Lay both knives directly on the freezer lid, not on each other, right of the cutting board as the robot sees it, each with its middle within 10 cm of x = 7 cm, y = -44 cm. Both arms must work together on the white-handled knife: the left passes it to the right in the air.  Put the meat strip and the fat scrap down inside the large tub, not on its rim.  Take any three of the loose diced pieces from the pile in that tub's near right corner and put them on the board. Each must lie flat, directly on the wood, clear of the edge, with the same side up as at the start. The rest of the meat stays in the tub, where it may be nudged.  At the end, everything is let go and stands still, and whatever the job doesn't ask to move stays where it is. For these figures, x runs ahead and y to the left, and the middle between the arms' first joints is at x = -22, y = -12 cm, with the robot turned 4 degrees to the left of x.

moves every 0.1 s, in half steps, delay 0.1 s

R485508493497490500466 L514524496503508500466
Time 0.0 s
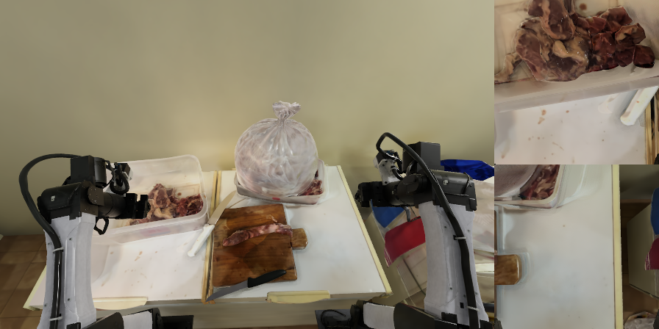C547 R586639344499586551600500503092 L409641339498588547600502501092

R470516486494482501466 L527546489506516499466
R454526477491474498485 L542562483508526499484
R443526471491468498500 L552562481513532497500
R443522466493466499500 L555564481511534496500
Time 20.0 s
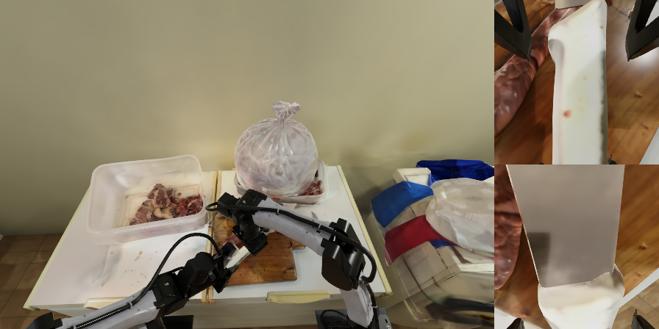C547 R494688330500600499567499425064 L480694318559561552567500425035

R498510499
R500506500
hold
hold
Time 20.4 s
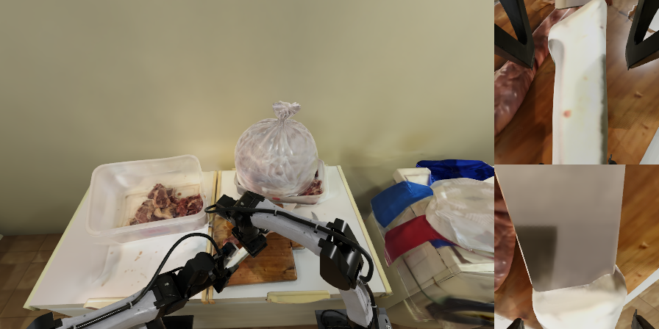C547 R494690329501600498566498425064 L480694318559561552567500425035

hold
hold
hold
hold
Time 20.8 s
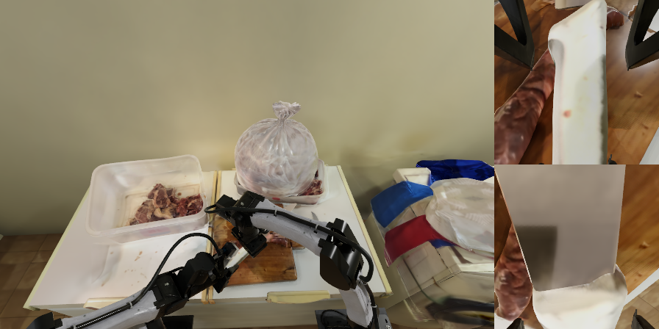C547 R494690329501600498566498425064 L480694318559561552567500425035

hold
hold
hold
hold
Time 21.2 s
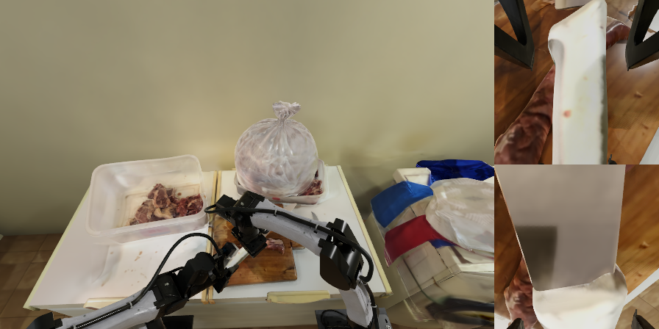C547 R494690329501600498566498425064 L480694318559561552567500425035

R502498501501498498460
R500498503501498498460
R502498501501498498460
R499498502500500500460
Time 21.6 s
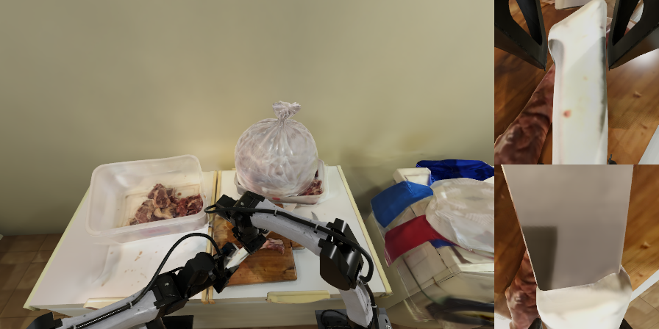C547 R494690329500600498566499425041 L480694318559561552566499425035

R499498502500500500460
R499498502500500500460
L500500500500500500528
L500500500500500500528
L498502499500500500523
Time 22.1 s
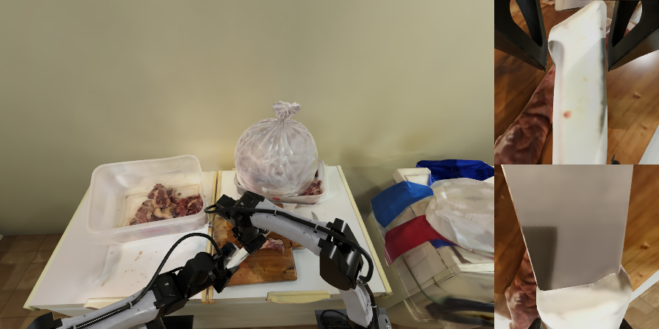C547 R494690329501600498566498425041 L481694318560560553566499425050

R499490502 L495512496
R499486502 L494514495
R497486503 L495514496
R497486503 L477498481
R497488503 L460484467
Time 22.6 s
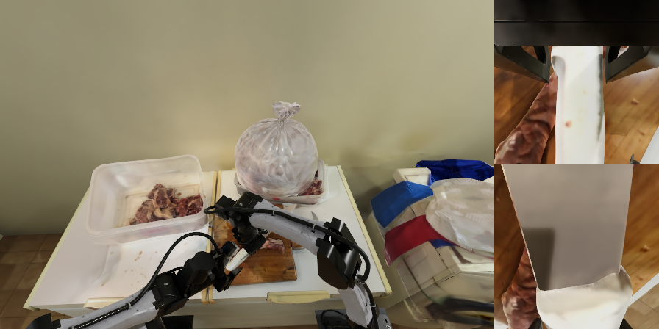C547 R494691329502600498566497425041 L480693318560560553566499425062

R525492498502494501490 L462460487494508508500
R551492495502490501490 L473450514489514514500
R577492491502484501490 L501456543486522517500
R591488497502484504490 L526472550486532517500
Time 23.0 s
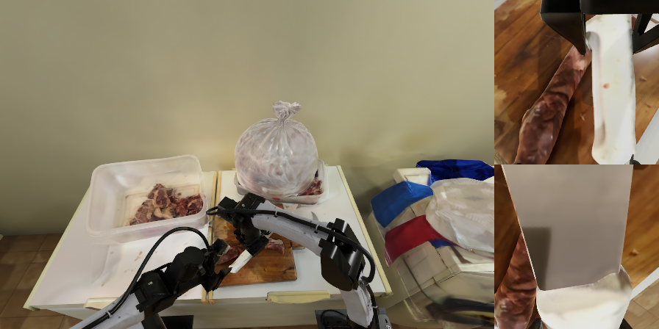C547 R498691328503600497568496427041 L473687318555567550567500426062

R592490498502482504490 L533494548485534518500
R590496494502480501490 L531498547485534521500
R590502491502478501490 L532494550486534520500
R589504490502478501490 L531488554490532518500
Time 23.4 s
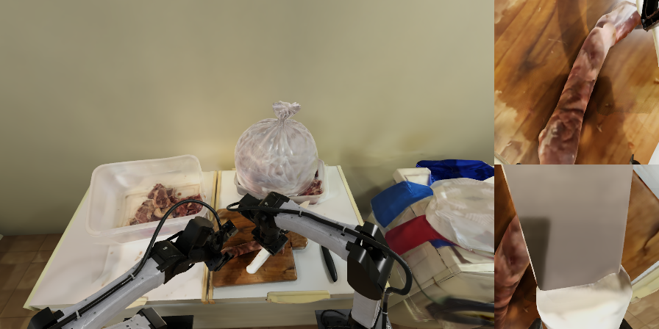C547 R512689327502600498574497432041 L476686328550579535559499419062

R590504494500476503490 L533494554490530518500
R592506496499474502490 L535500552489530520500
R589508496499474502490 L535504552489528520500
R586512493497472503490 L537510549491528521500
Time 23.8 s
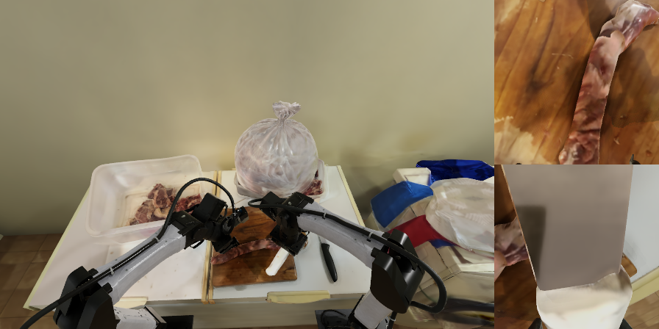C547 R527689327502600498579497439041 L480685338543588523549499413062

R586514493496470505490 L540516546491528521500
R583514494496468505490 L542520543492526522500
R583516494495466506490 L544528541494524523500
R580518494494462508490 L550532536494526526500
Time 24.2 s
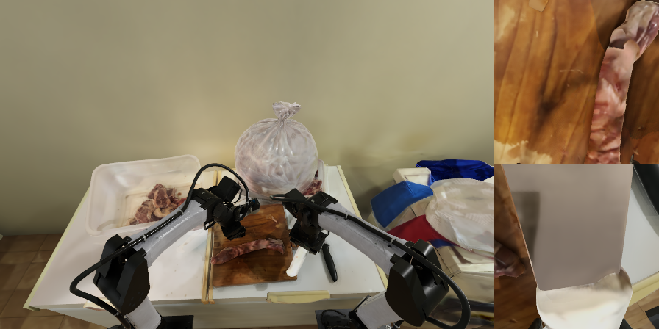C547 R541690327502600497585497448041 L486687347534593512539498408062

R578520494492462506490 L554536532494526526500
R576522496491460508490 L536528519497518516500
R578526494491458508490 L518518507501512508500
R576526493490458510490 L504506498501506506500
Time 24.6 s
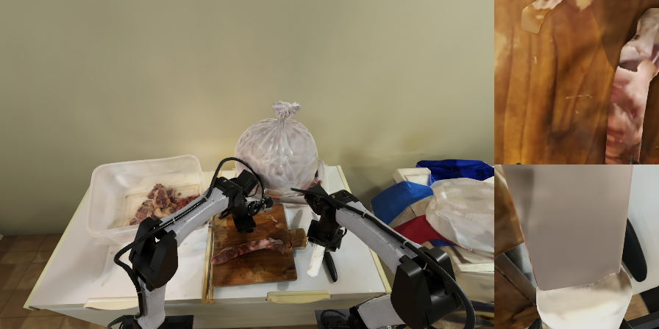C547 R556692329502600494592496460041 L493691352524597507530499405062

R573524493490456510490 L505504497499506504500
R573526496490456510490 L505508494497506503500
R570530493488456508490 L505512494497506503500
R570542491485458506490 L504512493
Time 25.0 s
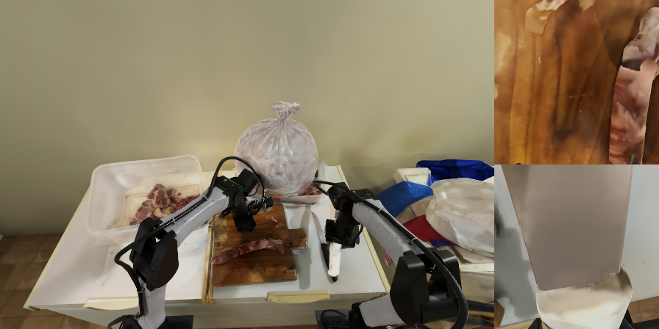C547 R570693331500600491597497476041 L493690352523597508529501404062

R572552492485458506490 L502510494
R566552492486462504490 L501504498
R556560489487470503490
R541564488489476504490
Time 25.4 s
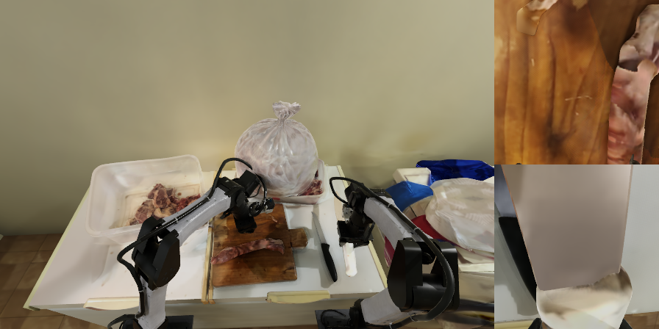C547 R581698332500599488600499491041 L494692352523597506527500404062

R534564484489482504490
R522552479489486504490
R514546480490492502490
R511544480490494502490
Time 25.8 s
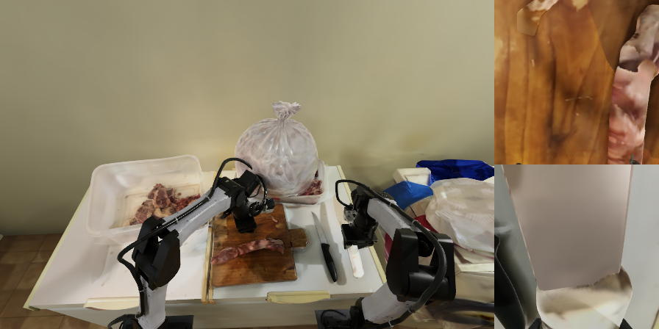C547 R587705333501599486600499500041 L494692352523597506527500404062

R508544481490498502490
R508542478490500502490
R507538479492500504490
R507538479492500504490
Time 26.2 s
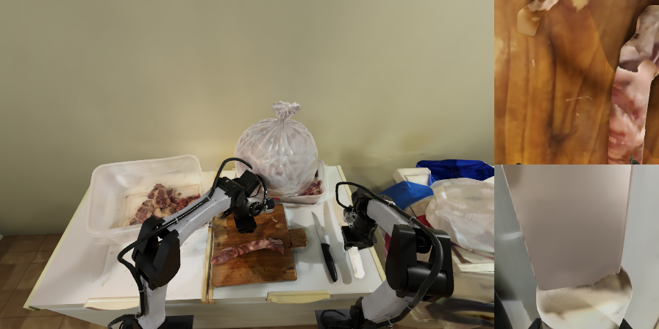C547 R588708333502599486600498501041 L494691352523597507527500404062

R505538478492500504490
R503536477492500504490
R501530477492500504490
R499526479492500504490
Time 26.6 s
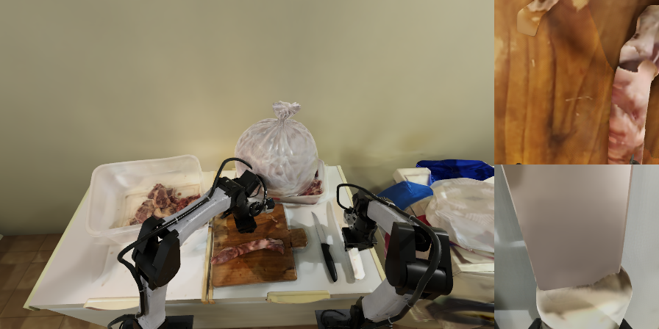C547 R589711333502599486600499502041 L494692352523597507527500404062

R499522479492500504490
R499522479492502504490
R499522479492502504490
R499522479492502504490
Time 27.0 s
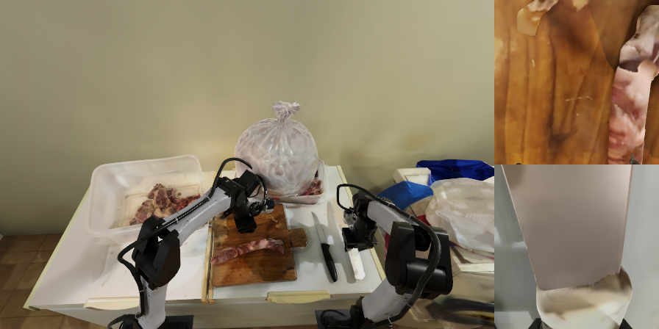C547 R589711333501599486600499502041 L494692352523597507527500404062

R498518483493500502490
R498508490
R498504496
hold
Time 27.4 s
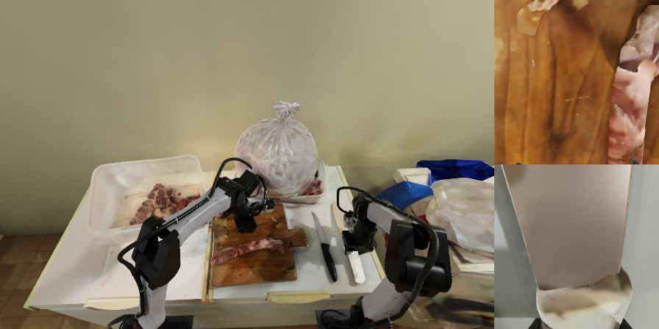C547 R589714331501598483600500502041 L494692352523597507527500404062

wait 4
R498502499500500500524 L496504483496498507500
R498500499500500500524 L490508468496498515500
R500500500500502500520 L484514448494498526500
R501496506 L480520434493496533500
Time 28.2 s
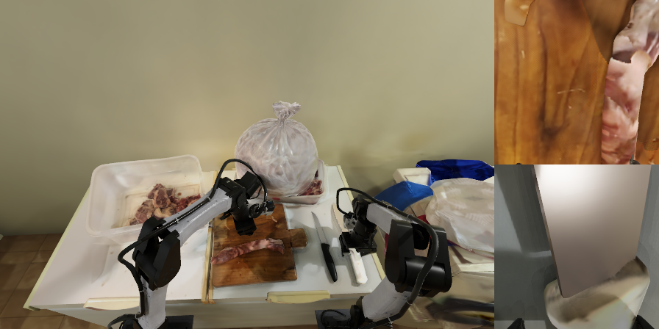C547 R589714330501598482600500502063 L493692349518598504527499404062

R501476506 L475540436493494533500
R501454506 L473562444496494530500
R501456511 L472554461497494523500
R505434522514500499500 L478554479500494516500
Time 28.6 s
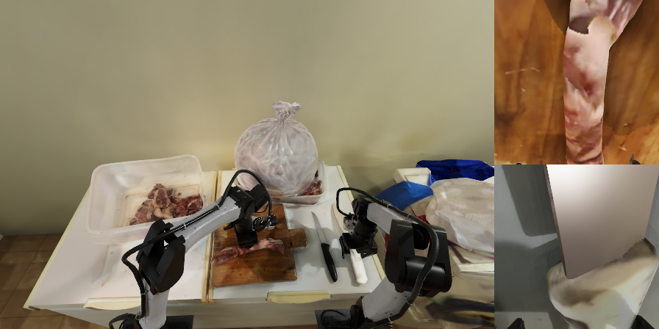C547 R589713328500598478600501502063 L491697338503600498527498404062

R504414517515500497500 L489556494504494508500
R506416518517500498500 L486554491501496508500
R506414515523500498500 L486552489498498509500
R503420503523500498500 L489546488498498506500
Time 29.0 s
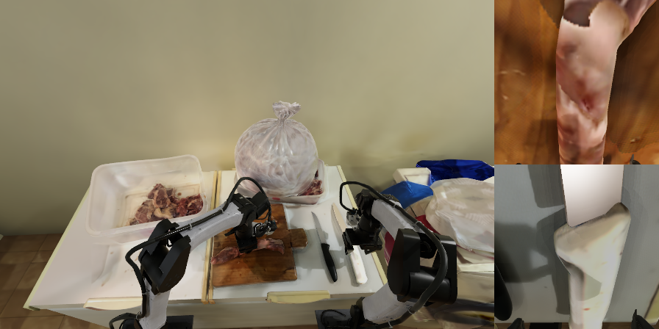C547 R589703328500598481600500502063 L490704338500600500528500404062

R500420500524500499500 L490544490
R501438508521500499500 L489534488498498506500
R499448507517500501500 L489524488498498506500
R499452502516500503500 L490518490
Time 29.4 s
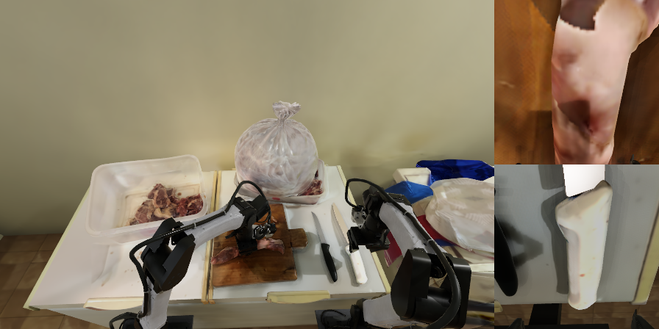C547 R589694326502599488600499501063 L490708338500600499528499404062

R499450502519500502500 L490516490
R498450506520500501500 L490516490
R498456506517498501500 L490516490
R496460505514498501500 L494510492
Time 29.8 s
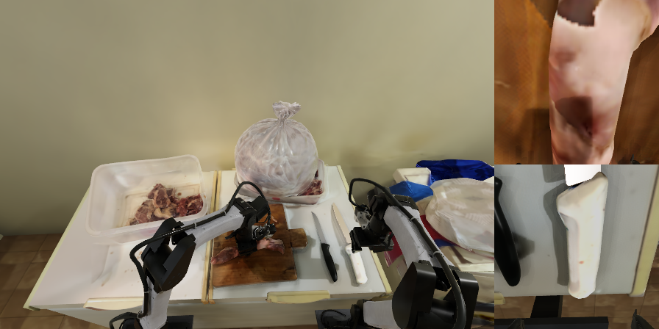C547 R589690324501600492600499501063 L489709337499600499529499404062

R496462505514500501500 L495506496
R496460505517500501500 L498504499
R498460506517500501500
R498466506514500501500
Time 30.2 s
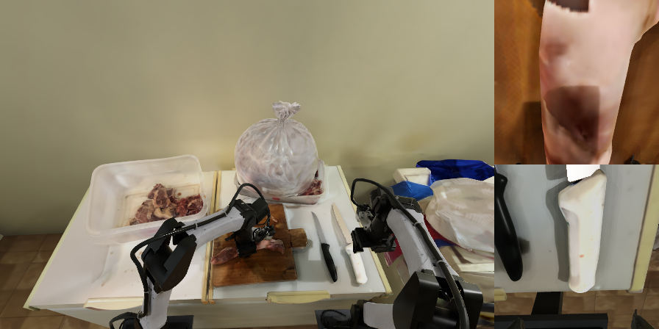C547 R589688323501600495600499501063 L489710337498600499529499404062

R498472509509500502500
R498476509509500502500
R497478510509498502500
R497478510509498502500
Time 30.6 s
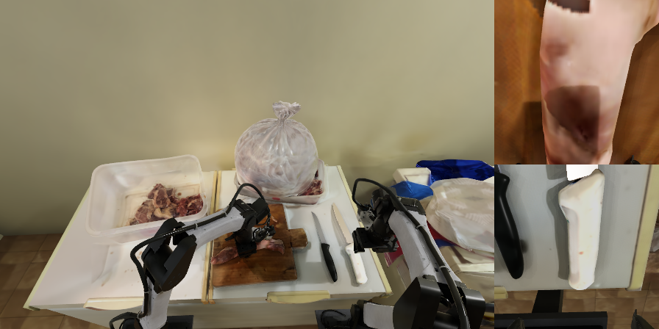C547 R589686323501600497600499501063 L489710337498600499529500404062

R497478510509500502500
R498482509507500501500
R499488504
R499494502
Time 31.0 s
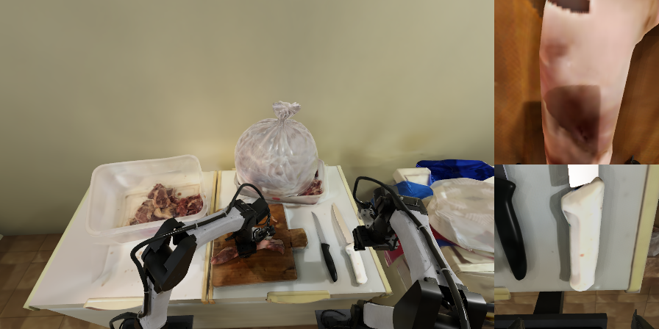C547 R589684324501600500600499501063 L489710337498600499529500404062

hold
hold
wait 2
L500500500500500500460
L500500500500500500460
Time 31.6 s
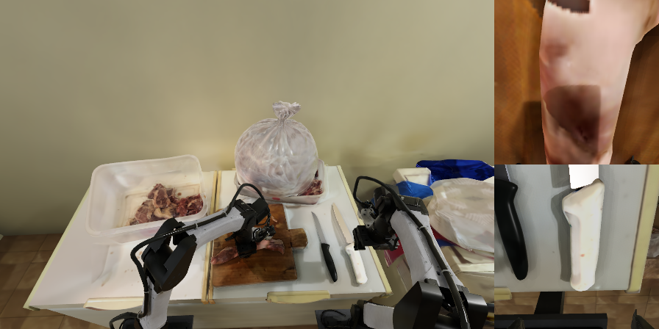C547 R589684324501600500600499501063 L489710337498600499529499404051

L500500500500500500460
L500498500500500500472
L500498500500500500472
L499500502500500500472
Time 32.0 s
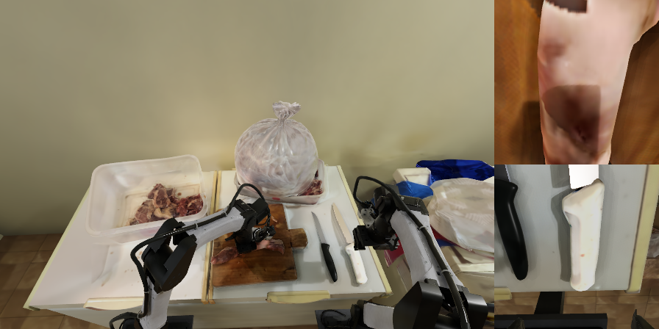C547 R589684324501600500600499501063 L489710337498600499529499404029

L500470500
L500442500
L493398505
L492364516508496494490
L476344529514490486490
L458334532518484481490
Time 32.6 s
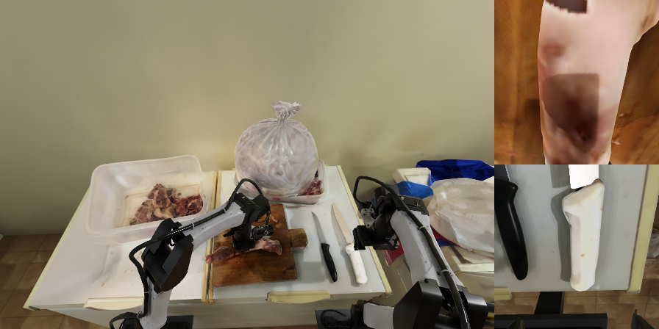C547 R589684324501600500600499501063 L485701334491599493530496405029

L463368532518486481490
L456374534521486481490
L440376528518484484490
L428382531517484486490
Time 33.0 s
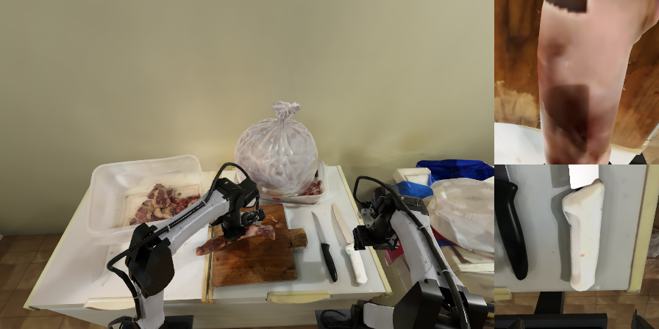C547 R589684324501600500600499501063 L477685337494600496538498408029

L427388541522484482490
L430402541523488485490
L451424525517494488490
L449436530516496490490
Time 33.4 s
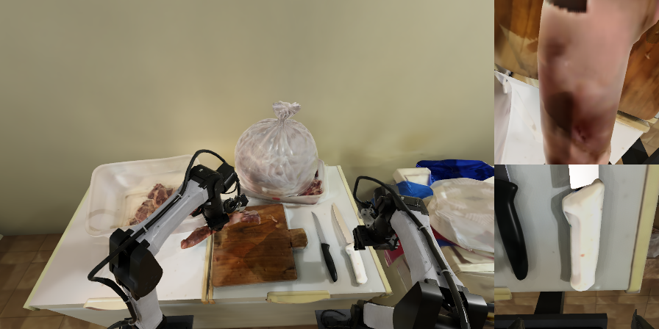C547 R589684324501600500600499501063 L465675343498600499548501412029

L439442536518494491490
L426440543518492491490
L442442532518494491490
L444446534519496493490
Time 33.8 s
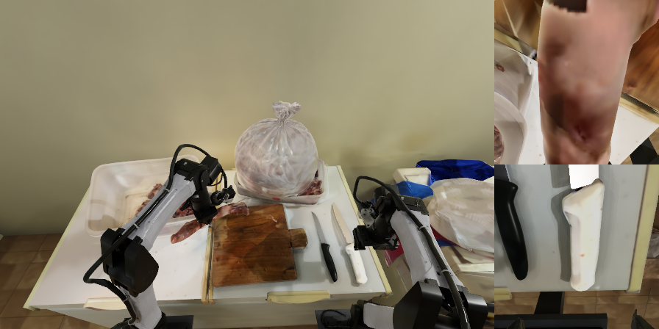C547 R589684324501600500600499501063 L456673348498600501553501415029

L438450537518496494490
L427450544518494494490
L444452537518496494490
L445460535517496496490
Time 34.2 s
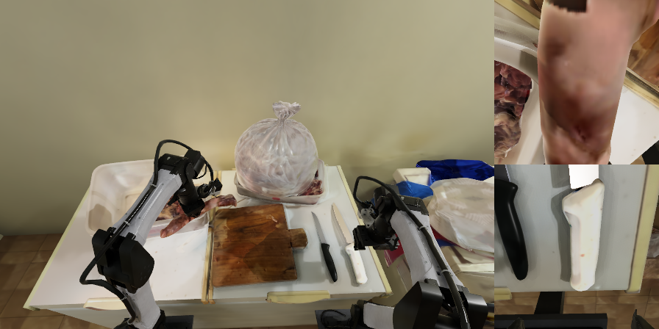C547 R589684324501600500600499501063 L445671354499600504558504418029

L441466540515496497490
L430466551517492496490
L444470542514494496490
L446474543514496499490
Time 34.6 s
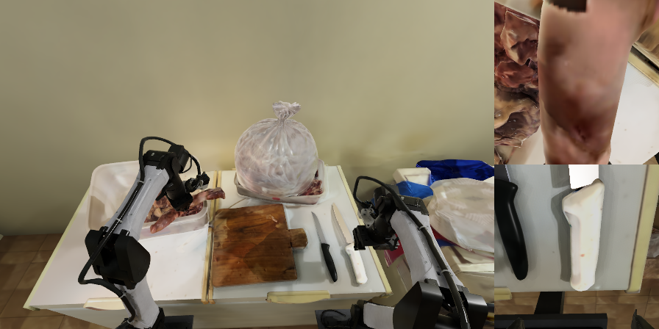C547 R589684324501600500600499501063 L435670359499600506562506422029

L441472547517496498490
L430472554520494498490
L442472542517494498490
L444470542516496500490
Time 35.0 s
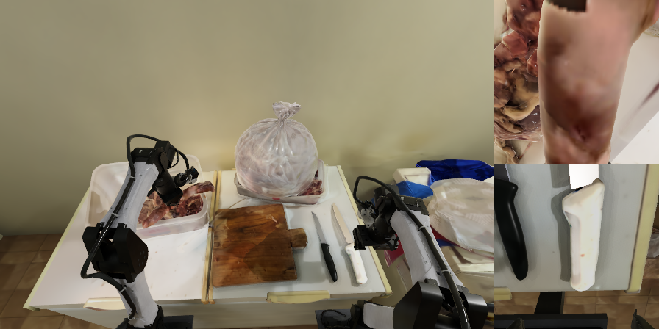C547 R589684324501600500600499501063 L425670365498600510566508425029

L441470547518496500490
L428470552518494500490
L441470540516494500490
L443470541516494500490
